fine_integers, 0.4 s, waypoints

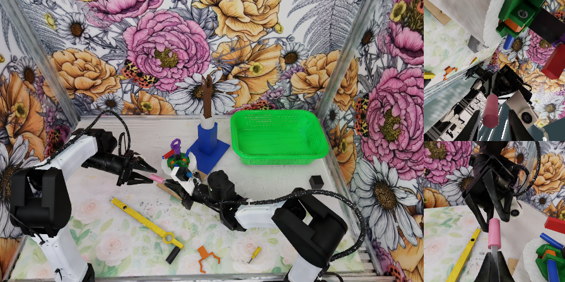R 276 73 179, 38 92 -10, 92 -38 9, 7. L 298 130 192, -16 -93 -33, 52 -36 77, 33. Camera -145 -50 876, 65 -1 -76, -2 -100 0
27633,7323,17895,-15511,-11401,-14934,744,29799,12991,19208,18948,4306,-5246,3263

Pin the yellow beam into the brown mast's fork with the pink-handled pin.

27633,7323,17890,-15524,-11405,-14921,0,29455,12296,18271,18959,4449,-5310,3375
